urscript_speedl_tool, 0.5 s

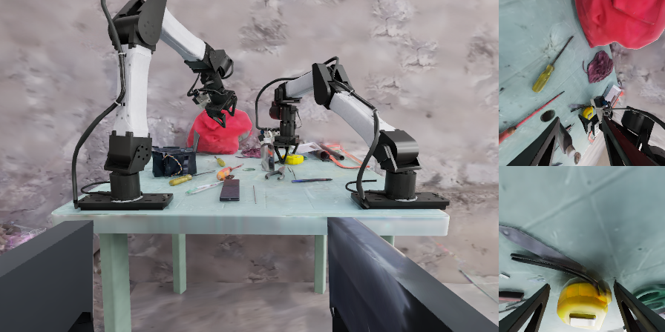R 139 218 1119, -2 100 0, 44 1 90, 85. L -78 66 1077, 23 76 61, 46 -64 62, 56. Camera 236, 0 21 98, 100 0 0

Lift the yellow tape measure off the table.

speedl(in_tool([-0.003, -0.001, 0.004, 0.00, -0.01, 0.00]), a=5) # right
rq_move(22) # right
speedl(in_tool([0.002, -0.001, 0.003, 0.01, 0.00, 0.01]), a=5) # left
rq_move(98) # left
